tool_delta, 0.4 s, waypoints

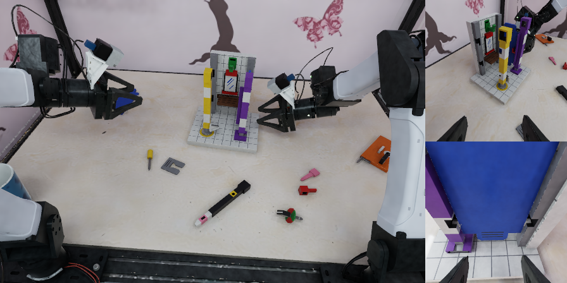R 157 479 617, -91 36 19, 20 -2 98, 55. L -172 352 520, 83 31 47, 49 1 -87, 58. Camera 543, 2 69 72, 100 -3 0

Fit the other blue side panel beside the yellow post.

R508497486497501502499 L485480501508490490501
